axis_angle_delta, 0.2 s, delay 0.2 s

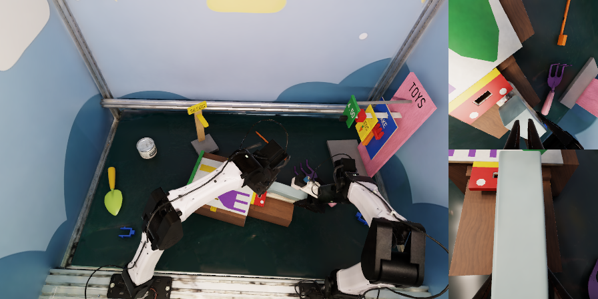R 293 -214 93, 18 68 -71, 97 -25 1, 44. L 323 -99 164, 33 -32 -89, 64 -61 47, 10. Camera -100 17 963, 56 4 -83, 4 -100 -1

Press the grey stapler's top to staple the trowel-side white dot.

right position: 0.7 1.5 -0.5; rotation: 0.96 0.15 -0.24 2.8; gripper: 3.1
left position: -0.1 -0.1 -0.8; rotation: 0.78 0.06 -0.62 0.1; gripper: 1.0
